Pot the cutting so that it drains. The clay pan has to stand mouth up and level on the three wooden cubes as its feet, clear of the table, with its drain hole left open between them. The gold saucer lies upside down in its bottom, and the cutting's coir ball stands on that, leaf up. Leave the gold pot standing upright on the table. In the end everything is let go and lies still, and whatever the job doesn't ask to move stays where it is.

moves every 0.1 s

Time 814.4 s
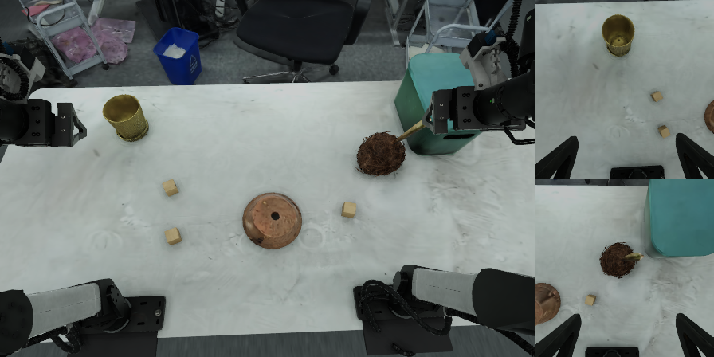C562 R578611339496589545600502504094 L404612331501588548600498500094

L507513501497497499460
L514527503494494499460
L514528503493493499480
L512528504494490499500
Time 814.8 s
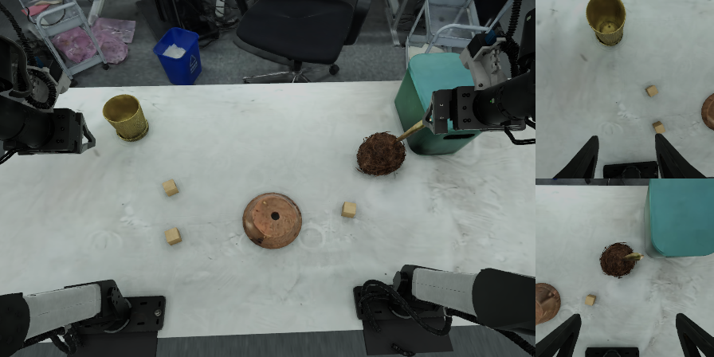C562 R578611339496589545600502504094 L409620331504591540600496500054

L510528507495487500500
L513536507493485500500
L510528507494487500500
L509528508494486500500
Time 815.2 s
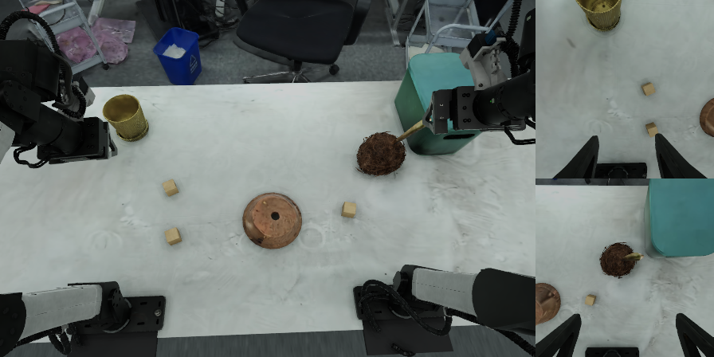C562 R578611339496589545600502504094 L415630332502595532599495509054

L510531508494486501500
L514538507492486501500
L510531505493488501500
L509530506494487501500
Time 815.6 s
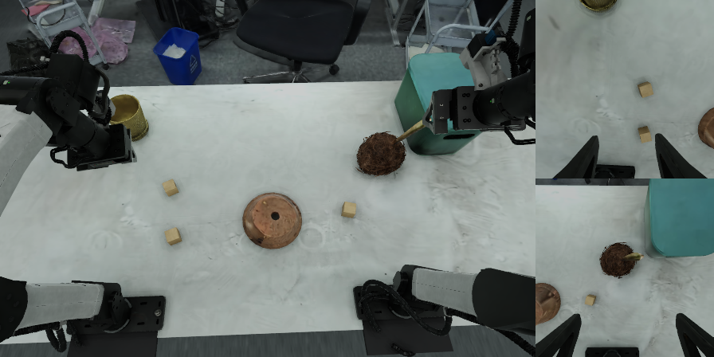C562 R578611339496589545600502504094 L420640334501597524598495518054

L510531507494486501500
L515538506492486500500
L510531504493488501500
L510531504493488501500
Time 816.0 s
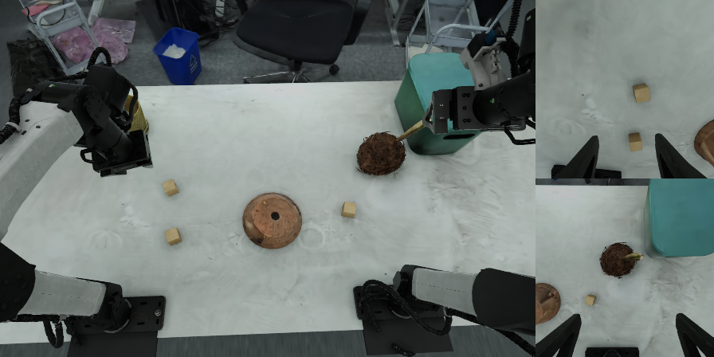C562 R578611339496589545600502504094 L425650335500599516596495527054

L511530504494488501500
L513533503492489501500
L511532501492489501500
L509526501493490500500
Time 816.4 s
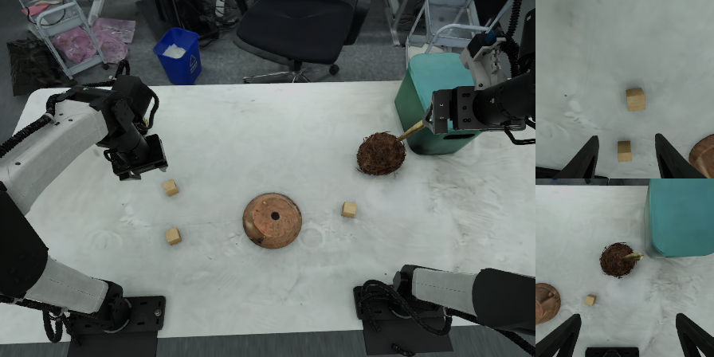C562 R578611339496589545600502504094 L429660337499600509594497535054

L507520500495491500500
L507517498495493500500
L506514496495495500500
L505513495495495500500
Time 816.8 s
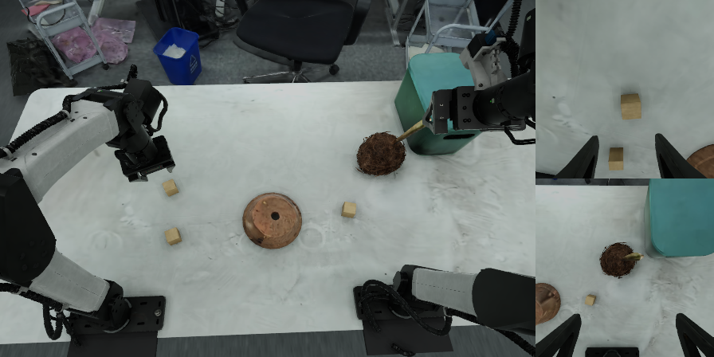C562 R578611339496589545600502504094 L431663339499600507592498540054

L504513494495496500500
L505513494494496500500
L505514493494496500500
L506514494494496499500
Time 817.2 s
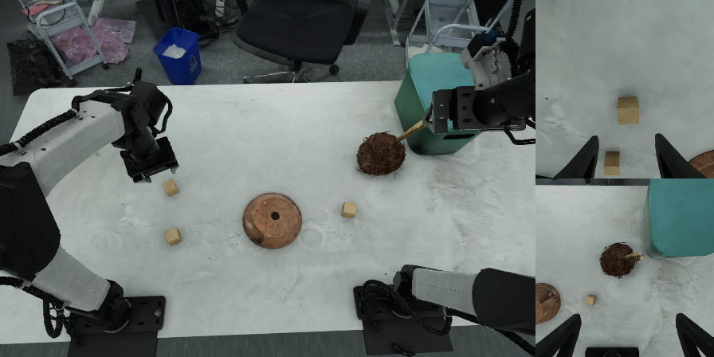C562 R578611339496589545600502504094 L432666339499600506591499542054

L505510494495496499500
L503508493495497499500
L502506492495498500500
L502506492495498500500
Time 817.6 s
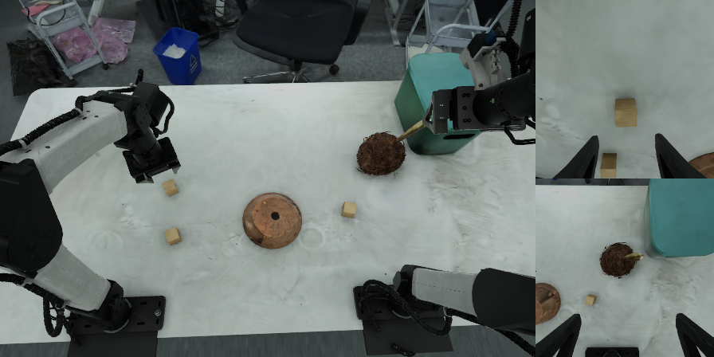C562 R578611339496589545600502504094 L433667340499600505590498544054

L502505492496498500500
L502505492496499500500
L501504493496499500500
L500503494496499500500
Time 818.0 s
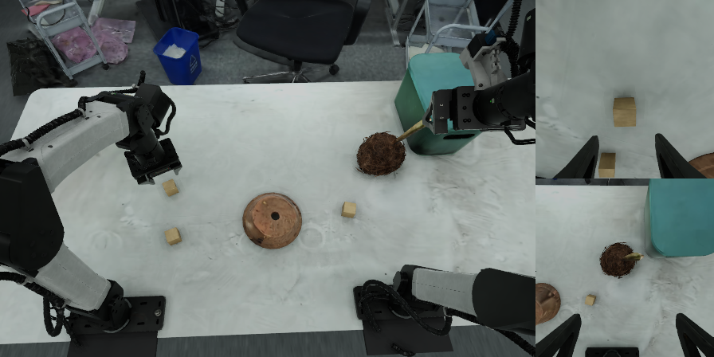C562 R578611339496589545600502504094 L434668339500600504590499544054

L499502494497499500500
L499500495
L499500495
L499499496
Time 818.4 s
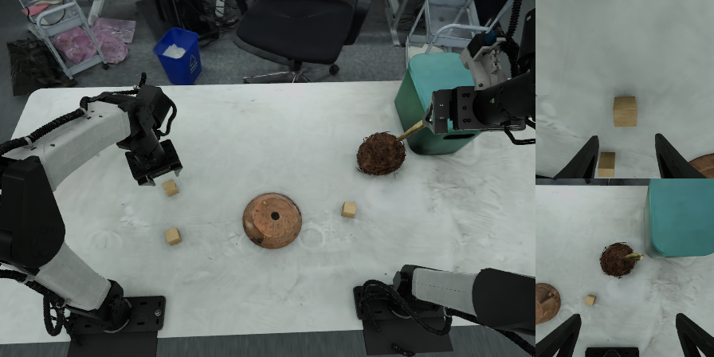C562 R578611339496589545600502504094 L434669338500600502589499545054

L499499497
L499499498
hold
hold
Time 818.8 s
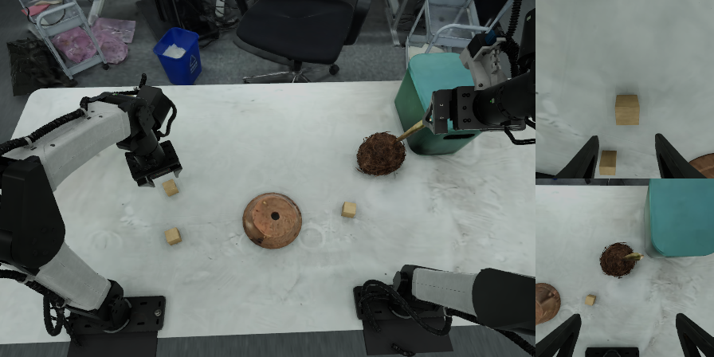C562 R578611339496589545600502504094 L434669338500600501589500545054

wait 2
L500509501
L500517501
L501520503
L502519509503500499500
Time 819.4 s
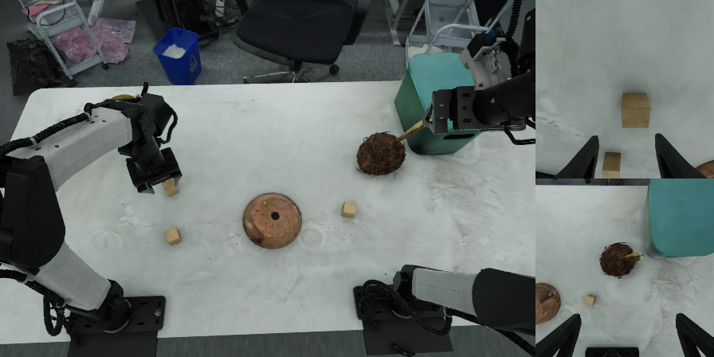C562 R578611339496589545600502504094 L433673335499600498589502545054

L503518513504500499500
L503517512504500499500
L503515511504500499500
L503512511504500499500
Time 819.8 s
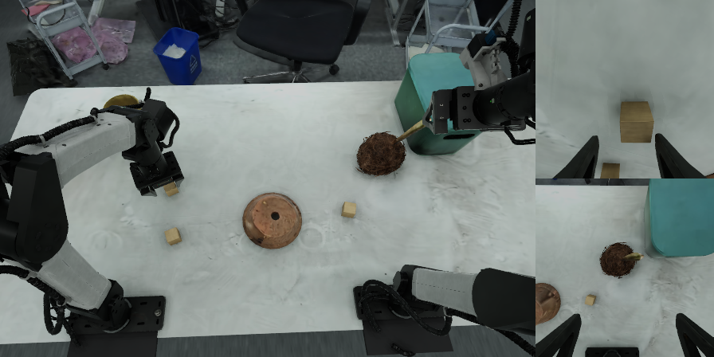C562 R578611339496589545600502504094 L433677335499600498589502545054

L503512511504500499500
L503512511504500499500
L502513510503500499500
L502511510503500499500
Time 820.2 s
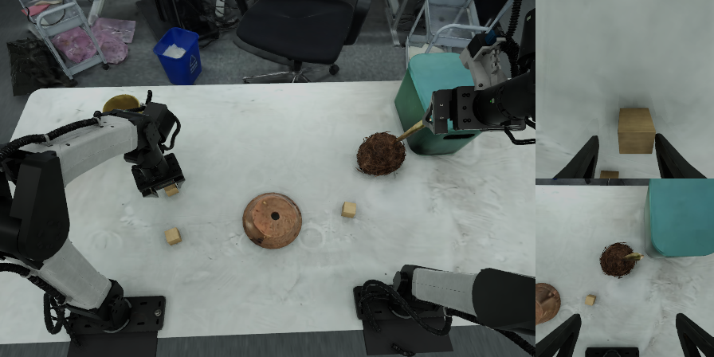C562 R578611339496589545600502504094 L433679335499600499589501545054

L502509510503500499500
L502506509503500500500
L502505509503500500500
L502505509
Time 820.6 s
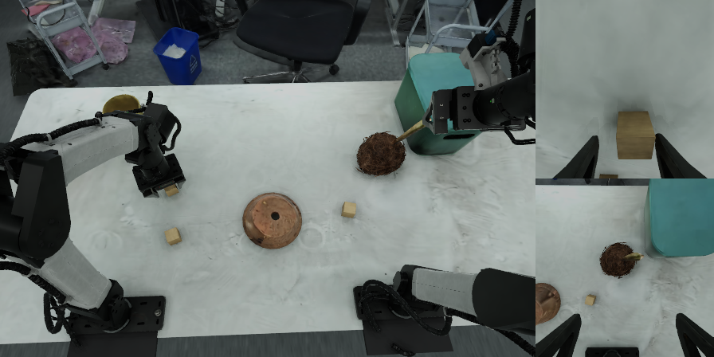C562 R578611339496589545600502504094 L433680336499600499589501545054

L502505509
L501504507
L501502505
L501500503
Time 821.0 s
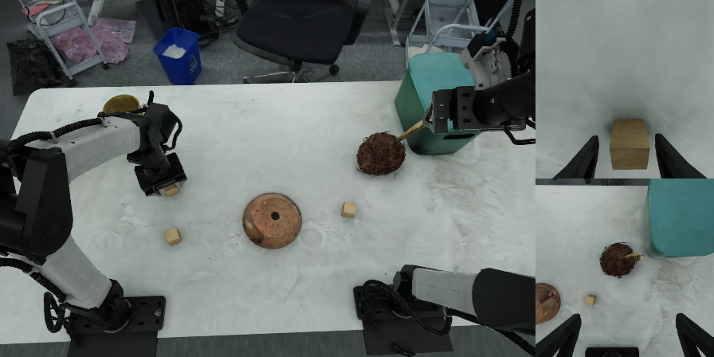C562 R578611339496589545600502504094 L434681338500600501589500545054

hold
hold
hold
hold
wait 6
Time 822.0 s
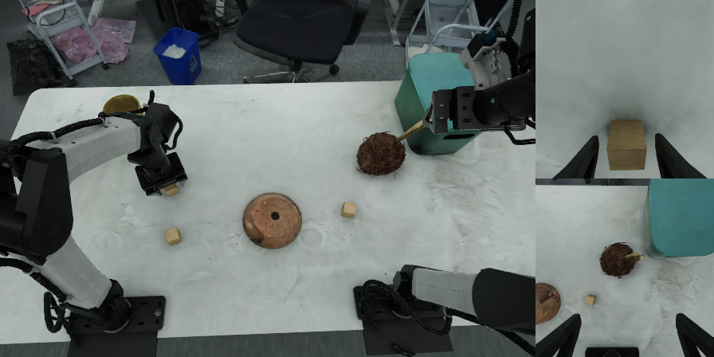C562 R578611339496589545600502504094 L434681338500600502589499545054

L499500500500500500460
L499500500500500500460
L499500500500500500465
L499500500500500500472
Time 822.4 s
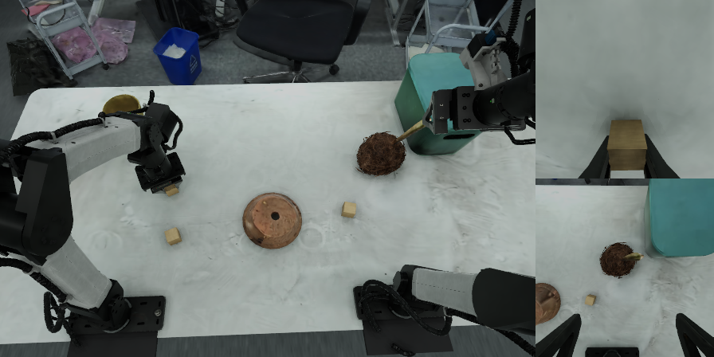C562 R578611339496589545600502504094 L434681338500600502589499545028

L499500500500500500472
L499500500500500500472
L498485500
L498470500
L509459488500506500490
L520448479501513500490
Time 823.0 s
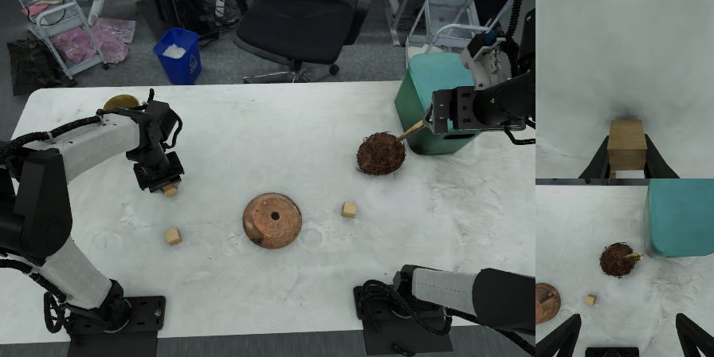C562 R578611339496589545600502504094 L435678336499600499590501544028

L527454470502518499490
L530464465502520499490
L523476469501517499490
L521486466500517500490
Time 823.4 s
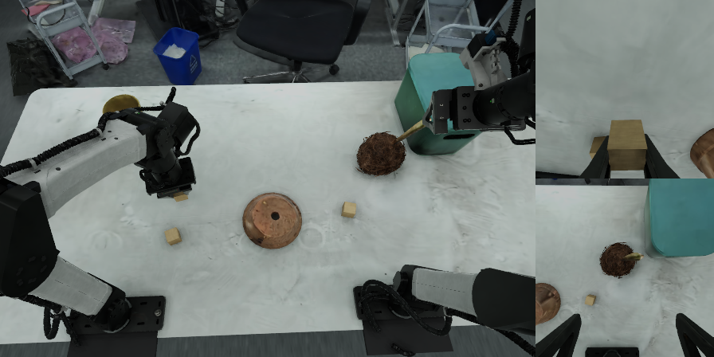C562 R578611339496589545600502504094 L445669327500600502596499526028

L520491463499518501490
L519492466500517500490
L520492468501517500490
L521494468501517499490
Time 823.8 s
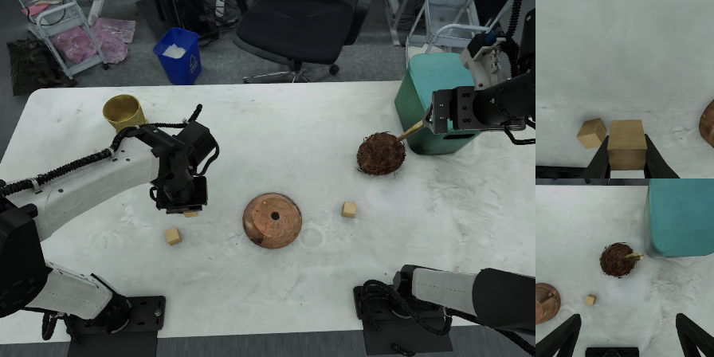C562 R578611339496589545600502504094 L453669316499600500600501509028

L518495473501515499490
L515503477501512499490
L513508484502509498490
L512509488503508497490
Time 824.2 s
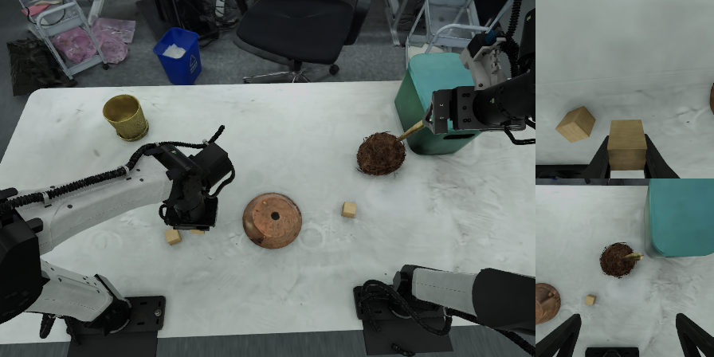C562 R578611339496589545600502504094 L457673307497600498600503495028

L511509496504505496490
L509508503504502496490
L507508506504501496490
L506508506503501496490
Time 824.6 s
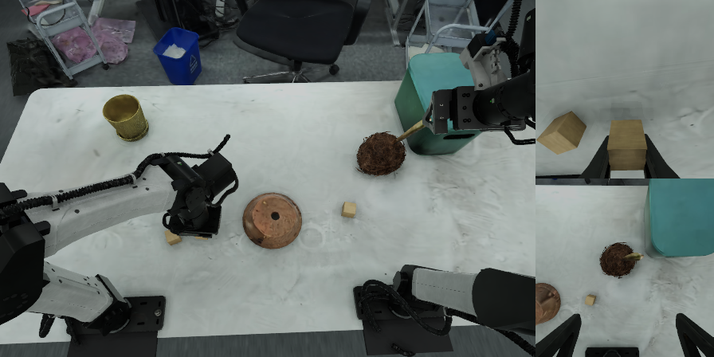C562 R578611339496589545600502504094 L458677306498600499600502492028

L505507505503500497490
L504507504
L505507504
L504508503
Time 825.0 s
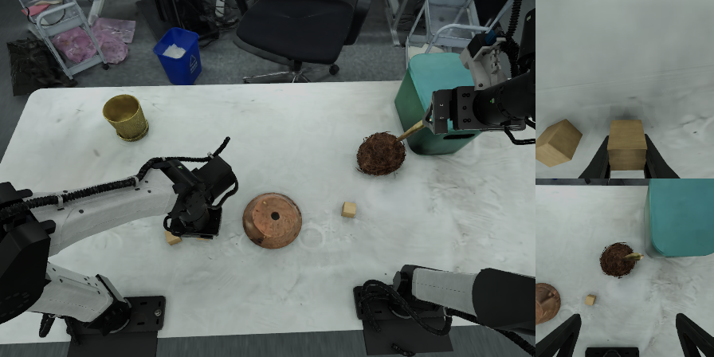C562 R578611339496589545600502504094 L459679306499600500600501492028

L504508503
L503505503
L504502503
L504500503
